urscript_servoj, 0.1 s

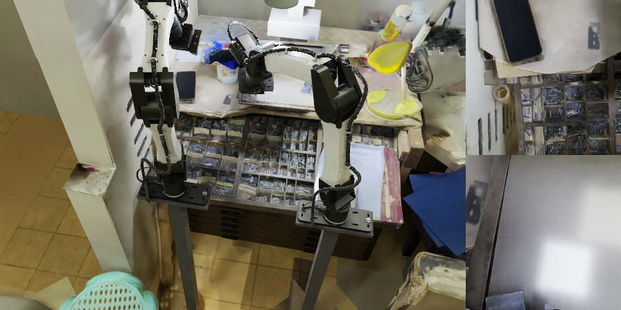R joints 49 102 85 -46 22 33, 331 51 152, 55 6 -83, 17 -99 4, 3. L joints 12 77 98 -84 6 12, 276 269 307, 48 -1 -88, -3 -100 0, 94. Camera -726 -84 1020, 66 13 -74, 19 -98 0
servoj([0.8519, 1.7834, 1.4751, -0.8002, 0.3825, 0.5809]) # right
rq_move(246) # right
servoj([0.2090, 1.3391, 1.7139, -1.4605, 0.1094, 0.2046]) # left
rq_move(0) # left

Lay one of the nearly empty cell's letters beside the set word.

servoj([0.8523, 1.8375, 1.4516, -0.7885, 0.3850, 0.5786]) # right
rq_move(255) # right
